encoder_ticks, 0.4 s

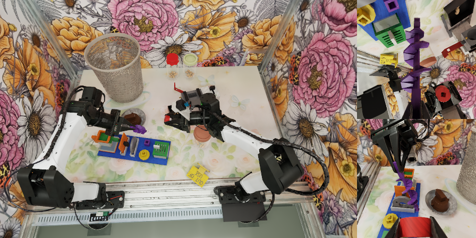R joints 31 82 46 15 -52 -16, 262 2 228, 11 97 -21, 99 -11 1, 34. L joints -7 77 69 -69 48 -77, 236 151 220, 7 -76 -65, 88 -26 40, 10. Camera -155 -19 937, 51 -2 -86, -4 -100 0
2402,2981,2577,2222,1459,1864,34,1969,2926,2832,1268,2592,1177,10

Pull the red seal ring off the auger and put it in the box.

2402,2981,2577,2222,1459,1864,0,1967,2963,2777,1311,2602,1065,0
